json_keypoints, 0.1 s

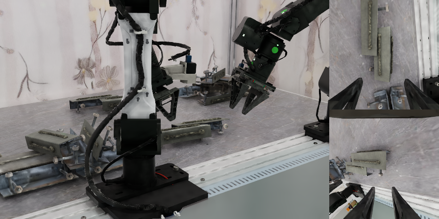R 124 -60 84, 16 44 -89, -28 -84 -46, 37. L 174 140 95, -9 -32 -94, -98 18 3, 84. Camera -628 649 401, 80 -51 -30, -54 -84 0
{"right": {"points": [105.0, -112.4, 190.6, 131.7, -36.1, 97.4, 115.5, -83.9, 71.1]}, "left": {"points": [185.0, 179.2, 207.8, 123.0, 149.6, 96.7, 224.8, 130.8, 93.1]}}

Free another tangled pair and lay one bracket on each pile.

{"right": {"points": [104.0, -112.2, 192.5, 131.6, -33.0, 101.9, 115.3, -80.8, 73.7]}, "left": {"points": [184.7, 178.5, 204.7, 122.9, 148.9, 93.2, 225.7, 130.5, 90.0]}}
